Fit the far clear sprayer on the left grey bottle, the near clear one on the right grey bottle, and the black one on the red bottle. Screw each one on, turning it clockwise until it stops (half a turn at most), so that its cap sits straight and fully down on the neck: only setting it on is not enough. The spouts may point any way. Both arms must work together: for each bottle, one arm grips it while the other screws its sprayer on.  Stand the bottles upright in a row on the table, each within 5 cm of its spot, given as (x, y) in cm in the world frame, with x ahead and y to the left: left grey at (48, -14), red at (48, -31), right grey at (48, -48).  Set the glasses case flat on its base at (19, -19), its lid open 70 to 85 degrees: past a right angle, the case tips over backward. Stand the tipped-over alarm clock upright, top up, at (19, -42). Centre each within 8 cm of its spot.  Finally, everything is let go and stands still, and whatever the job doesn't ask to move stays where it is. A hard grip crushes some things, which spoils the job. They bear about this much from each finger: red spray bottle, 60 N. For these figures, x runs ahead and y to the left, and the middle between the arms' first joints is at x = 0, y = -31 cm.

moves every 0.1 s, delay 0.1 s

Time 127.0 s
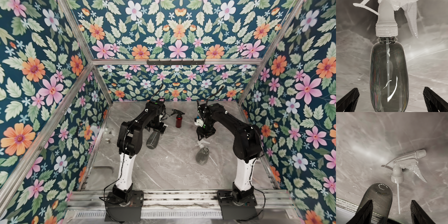C550 R553705358490598482591516539051 L478710375498600491595499468091

L499501487494501501500
L499501489495501501500
L499501489495501501500
L499501489495501501500
L499501489495501501500
L499501489495501501500
L500501490495501501500
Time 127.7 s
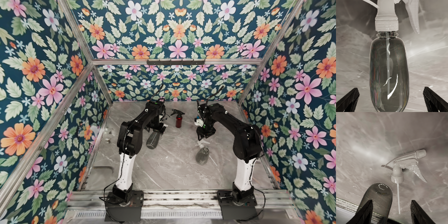C550 R553705358490598482591516539051 L478710374498599489595499468091

L500501493496501500500
L500501496
L500500498
hold
hold
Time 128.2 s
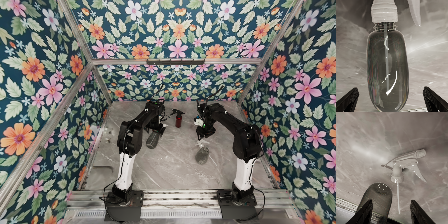C550 R553705358490598482591516539051 L477710372497599485595498468091

hold
L502506509499500500500
L503512518498499501500
L503520521
L500524515497499501500
L496523505
L496520503
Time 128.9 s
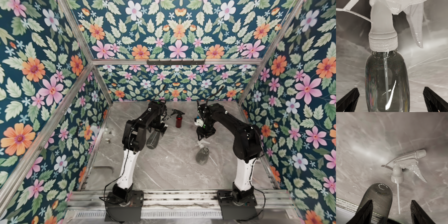C550 R553705358490598482591516539051 L479717377496598483595498468091

L497519502
L497523500
L497516501
L498508503
L499503505503499499492
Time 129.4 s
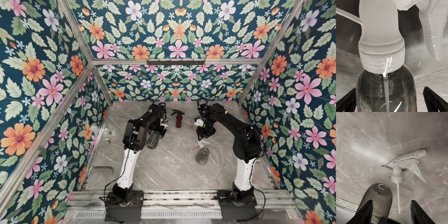C550 R553705358490598482591516539051 L479723376495598481595498468091

L498502504502499499492
L498502502501499500484
L497501501501499500484
L497501501501499500484
L497501501501499500484
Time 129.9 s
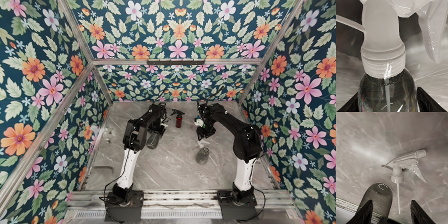C550 R553705358490598482591516539051 L479723377496598482595498468069

L497501501501499500484
L497501501501499500484
L497501501501499500484
L498501501501499500492
L498501502501499500492
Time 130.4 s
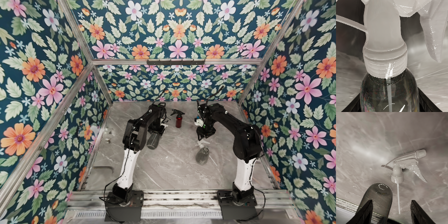C550 R553705358490598482591516539051 L479723377496598482595498468064

L495490492503499499492
L492479482505499499490
L493479484505499499490
L496468488510501496490
L499460491515502494490
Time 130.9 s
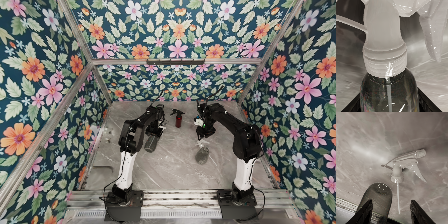C550 R553705358490598482591516539051 L476721370496598482595498468064

L501458489519505491490
L507458496523508489490
L512466503525510487490
L516472507524511486490
R495496502501497507500 L518475510525512485490
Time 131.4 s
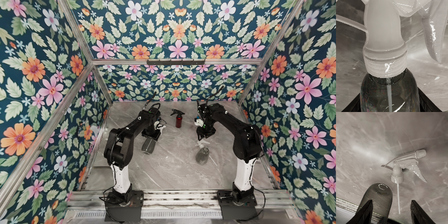C550 R553705358490598482591516539051 L473710363505600500593495463064

R490492504503494514500 L520474512526513485490
R484489505504491520500 L520472512527513485490
R481485507506490524500 L521469514528514484490
R478483508508488526500 L523469515528514484490
R477483508509487526500 L524469515527514483490
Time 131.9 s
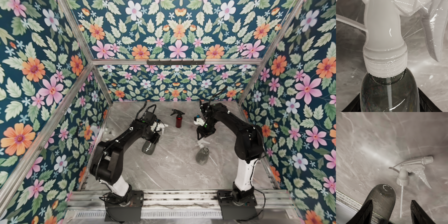C550 R551703359477596483585528545051 L476705361522595521586492450064

R476483508510487527500 L525469515527515482490
R475483508511487527500 L525469515527515482490
R476482508513486527500 L525468516527515481490
R476481509514486526500 L526467517527516480490
R476480509515486526500 L528467518526516479490
